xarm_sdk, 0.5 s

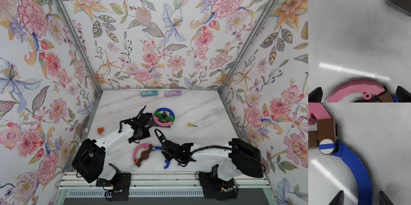R 160 -11 34, 38 34 -86, 65 -76 -1, 43. L 239 159 76, 22 -3 -97, 28 -95 10, 91. Camera -128 70 892, 63 -1 -77, -1 -100 0
right.set_servo_cartesian([160.4, -11.3, 34.4, -179.2, -30.9, 39.9])
right.set_gripper_position(390)
left.set_servo_cartesian([239.2, 159.2, 76.4, 174.4, -11.7, 17.6])
left.set_gripper_position(829)

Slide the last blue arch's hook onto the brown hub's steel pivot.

right.set_servo_cartesian([160.8, -11.6, 18.8, -179.5, -30.0, 40.2])
right.set_gripper_position(399)
left.set_servo_cartesian([239.2, 159.3, 76.2, 174.4, -11.7, 17.6])
left.set_gripper_position(831)
